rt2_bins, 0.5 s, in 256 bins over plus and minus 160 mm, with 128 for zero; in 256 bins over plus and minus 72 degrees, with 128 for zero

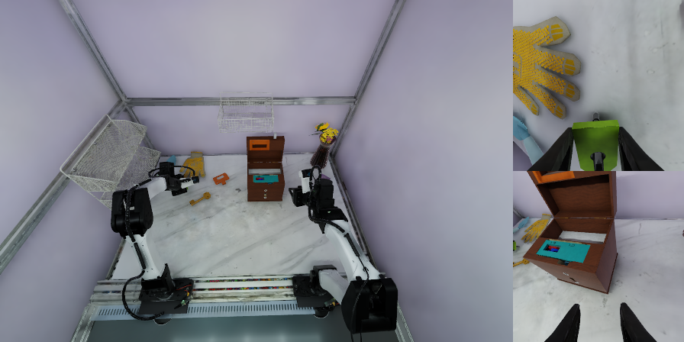R 342 -232 209, 78 35 -51, 30 -94 -19, 39. L 488 334 37, 49 -9 -87, -85 -26 -46, 44. Camera -109 -49 904, 63 -2 -78, -3 -100 0

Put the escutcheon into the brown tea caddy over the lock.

0 128 128 128 128 128 128 149 127 128 127 128 129 128 166
